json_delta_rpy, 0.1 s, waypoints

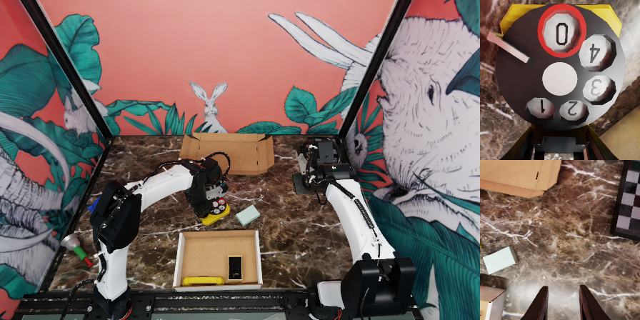R 330 -270 192, 49 8 -87, 18 -98 1, 29. L 309 78 47, 1 1 -100, -84 -55 -1, 53. Camera -126 -58 870, 64 -1 -77, -1 -100 0

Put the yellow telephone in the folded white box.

{"right": {"position": {"x": 0.0, "y": 0.0, "z": -0.1}, "rotation": {"roll": -0.1, "pitch": -0.3, "yaw": -0.6}, "grip": 0.29}, "left": {"position": {"x": -3.0, "y": 0.5, "z": 64.7}, "rotation": {"roll": -0.3, "pitch": 0.1, "yaw": -0.1}, "grip": 0.32}}
